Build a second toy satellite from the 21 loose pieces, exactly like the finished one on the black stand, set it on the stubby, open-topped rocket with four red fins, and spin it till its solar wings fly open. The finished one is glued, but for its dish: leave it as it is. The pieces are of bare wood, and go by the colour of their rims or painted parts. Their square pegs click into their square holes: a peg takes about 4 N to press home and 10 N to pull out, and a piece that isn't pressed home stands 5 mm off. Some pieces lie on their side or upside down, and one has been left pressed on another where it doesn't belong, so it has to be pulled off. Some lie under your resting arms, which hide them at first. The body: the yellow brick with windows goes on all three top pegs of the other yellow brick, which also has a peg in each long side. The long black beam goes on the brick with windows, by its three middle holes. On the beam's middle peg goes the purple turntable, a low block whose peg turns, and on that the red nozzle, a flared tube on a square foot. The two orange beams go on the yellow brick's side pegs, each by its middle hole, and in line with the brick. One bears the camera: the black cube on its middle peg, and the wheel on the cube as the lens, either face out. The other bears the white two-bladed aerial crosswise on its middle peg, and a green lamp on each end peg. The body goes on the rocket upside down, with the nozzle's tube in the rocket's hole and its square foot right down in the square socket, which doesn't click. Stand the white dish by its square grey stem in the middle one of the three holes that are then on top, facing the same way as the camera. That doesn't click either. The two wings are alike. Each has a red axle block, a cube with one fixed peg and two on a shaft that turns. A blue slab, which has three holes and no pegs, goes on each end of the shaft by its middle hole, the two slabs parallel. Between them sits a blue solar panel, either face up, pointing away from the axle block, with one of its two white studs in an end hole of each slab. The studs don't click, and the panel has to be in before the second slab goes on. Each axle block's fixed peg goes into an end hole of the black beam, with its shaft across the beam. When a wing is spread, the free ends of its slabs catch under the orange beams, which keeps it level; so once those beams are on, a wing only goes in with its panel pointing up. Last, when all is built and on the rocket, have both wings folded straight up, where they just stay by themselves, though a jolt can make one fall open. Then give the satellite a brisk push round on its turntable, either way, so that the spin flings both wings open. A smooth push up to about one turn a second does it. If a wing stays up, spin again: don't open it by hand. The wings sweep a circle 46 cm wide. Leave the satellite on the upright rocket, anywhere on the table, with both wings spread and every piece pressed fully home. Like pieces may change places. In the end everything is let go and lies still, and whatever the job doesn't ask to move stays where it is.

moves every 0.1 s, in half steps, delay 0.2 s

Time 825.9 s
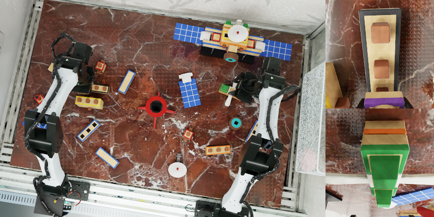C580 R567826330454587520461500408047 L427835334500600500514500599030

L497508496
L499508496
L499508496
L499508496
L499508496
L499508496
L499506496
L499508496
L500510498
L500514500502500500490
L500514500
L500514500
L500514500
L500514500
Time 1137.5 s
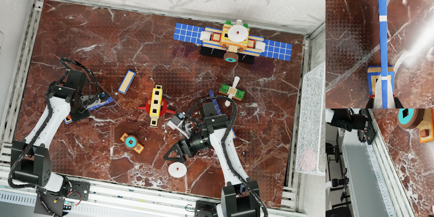C580 R506802266419549468537585536082 L423830308499600498539498408016

hold
hold
hold
hold
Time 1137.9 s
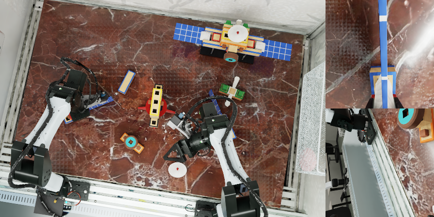C580 R506802266419549468537585536082 L424829308499600499539499408016

hold
L500500502
L498502502
L498504500
L498506500
L496508499
L495510497498498498490
L495510495
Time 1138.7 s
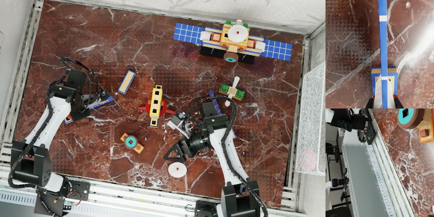C580 R506802266419549468537585536082 L424829309499600500539500408016

L495510495
L497510492
L497510492
L497510492
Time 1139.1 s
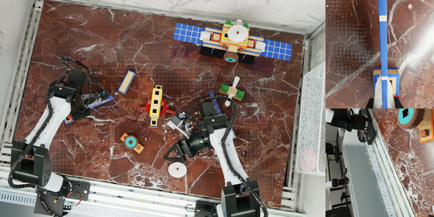C580 R506802266419549468537585536082 L424830309499600500539501408016

L496510490
L497508492
L499504494
hold
hold
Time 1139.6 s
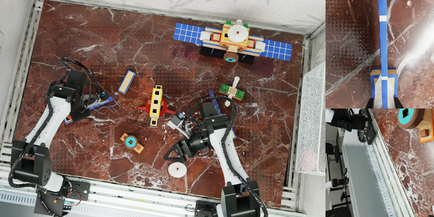C580 R506802266419549468537585536082 L423831308499600499539499408016

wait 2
L500502498
L499504496
L500506498498500502490
L500504500
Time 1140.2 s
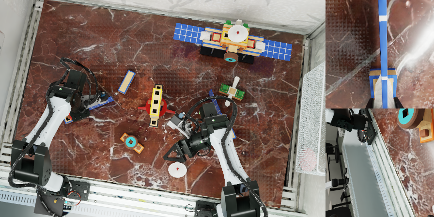C580 R506802266419549468537585536082 L424831308499600498539498408016

L500504500
L500506500
L500506500
L500506500
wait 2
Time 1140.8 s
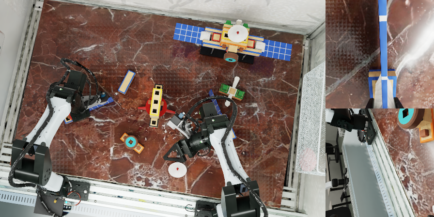C580 R506802266419549468537585536082 L424832308499600498539498408016

hold
L498504498
L498506498
L498508498
L498508500502500500490
L498504500
hold
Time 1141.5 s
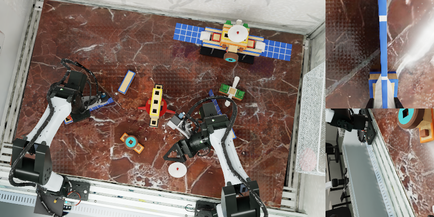C580 R506802266419549468537585536082 L423833307499600497539498408016

hold
hold
L500500500502500502517
L498500500502500502517
L498500500502500502515
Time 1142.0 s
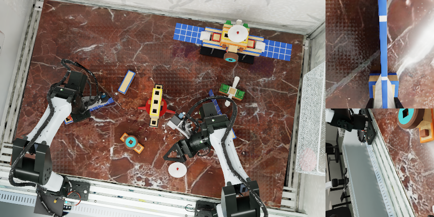C580 R506802266419549468537585536082 L424834307500600498539498408016

L499494506
L501492506
L501492504
L505480505502500498500
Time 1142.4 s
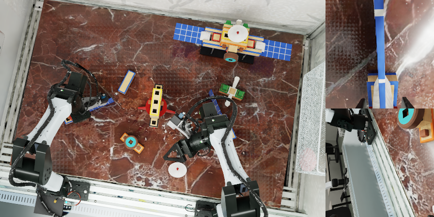C580 R506802266419549468537585536082 L423834307499600497539498408031

L507466507501500496500
L509448507
L509434505499498494500
L526432508495492497500
L540434512491488497500
L569444530491474497500
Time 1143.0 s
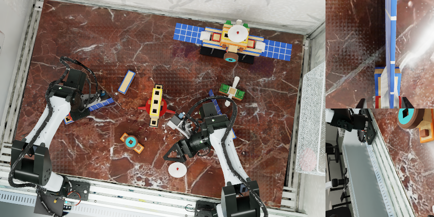C580 R506802266419549468537585536082 L424827310499600499540500408031

L589458541488462500500
L606482556488444502506
L612494568488432504506
L610510572490422502509
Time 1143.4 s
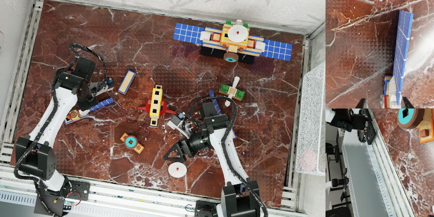C580 R506802266419549468537585536082 L437818320500600502551501414033

L607522575492418501507
L590542559490422504510
L578556547488428504506
L550564521487446506509
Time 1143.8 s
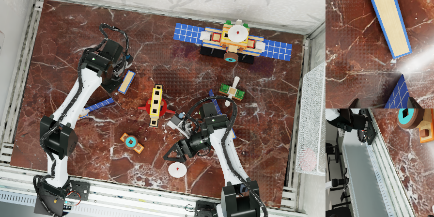C580 R506802266419549468537585536082 L456819336501600503576501436045

L529564506487460506506
L511538492489476506500
L509514493496484503500
L509498495500492500500
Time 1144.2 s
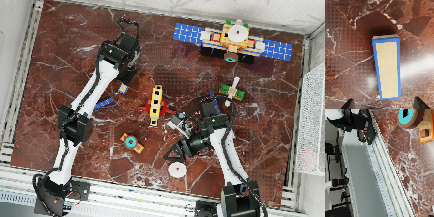C580 R506802266419549468537585536082 L463828340499600499589500453053

L511492494502496498500
L509492495
L508492497
L508490497
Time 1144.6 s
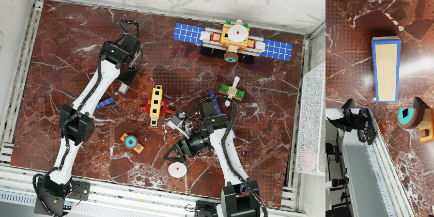C580 R506802266419549468537585536082 L463828339499600499590500456053

L508488497
L508488497
L508488497
L506488499
L504488499
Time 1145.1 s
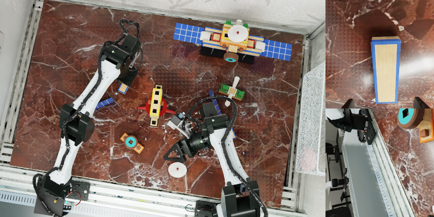C580 R506802266419549468537585536082 L464829339499600498590501456053

L502490500
L502496500
hold
hold
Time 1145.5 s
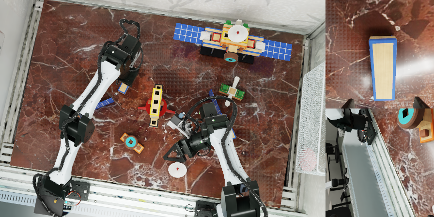C580 R506802266419549468537585536082 L464827339500600500590500457053

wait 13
L500518500
L500534500
L500550500
L503554504
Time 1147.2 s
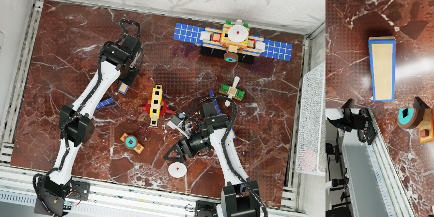C580 R506802266419549468537585536082 L464829339499600499590500457053

L507546509
L508540513506500497500
L508528515508500497500
L506522511506500497500
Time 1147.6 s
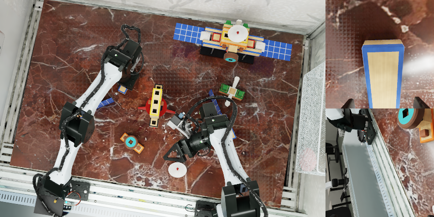C580 R506802266419549468537585536082 L464838338498600497590500456053

L503516508
L503508506
L501504504502500500494
L500504502500500500494
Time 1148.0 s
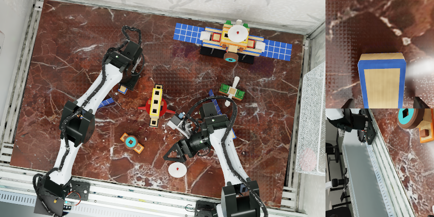C580 R506802266419549468537585536082 L465840339500600500590500456053

hold
hold
hold
hold
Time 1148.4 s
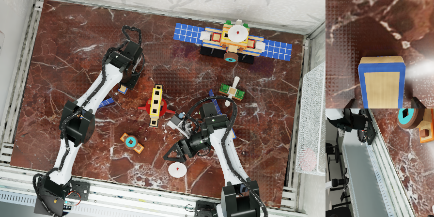C580 R506802266419549468537585536082 L465841339500600500590500456048

L498502500500500500492
L500502500500500500492
hold
hold
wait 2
